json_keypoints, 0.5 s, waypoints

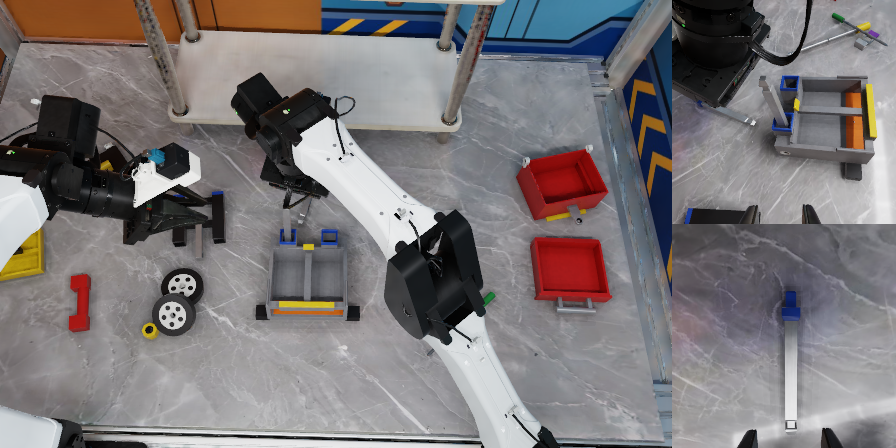R 422 1 78, 27 -6 -96, -25 -97 -1, 34. L 316 139 178, 14 -81 -57, -99 -16 0, 23. Camera -43 -40 890, 43 -1 -90, 2 -100 2
{"right": {"points": [389.4, 8.6, 193.4, 428.5, 27.6, 78.4, 415.1, -24.8, 77.9]}, "left": {"points": [299.5, 236.1, 246.2, 294.5, 135.4, 177.8, 336.9, 142.3, 178.0]}}

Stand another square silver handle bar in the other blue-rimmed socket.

{"right": {"points": [404.0, 5.1, 143.0, 443.3, 23.8, 27.8, 429.5, -30.1, 27.7]}, "left": {"points": [299.5, 236.2, 246.1, 294.0, 135.3, 177.7, 337.5, 142.4, 178.0]}}
